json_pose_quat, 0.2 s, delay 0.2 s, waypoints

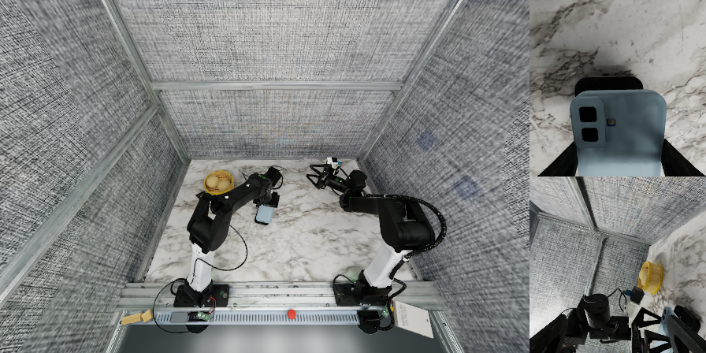R 444 -148 219, 49 87 6, 24 -6 -97, 93. L 376 48 63, 24 -11 -97, -25 -97 5, 74. Camera -60 64 795, 64 0 -77, -1 -100 0
{"right": {"position": [0.444, -0.148, 0.219], "rotation": [0.678, -0.678, 0.095, -0.269], "gripper": 0.093}, "left": {"position": [0.376, 0.048, 0.063], "rotation": [0.043, 0.984, -0.121, 0.125], "gripper": 0.074}}

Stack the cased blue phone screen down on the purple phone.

{"right": {"position": [0.444, -0.148, 0.213], "rotation": [0.678, -0.679, 0.100, -0.262], "gripper": 0.094}, "left": {"position": [0.364, 0.062, 0.059], "rotation": [0.008, 0.988, -0.124, 0.097], "gripper": 0.051}}
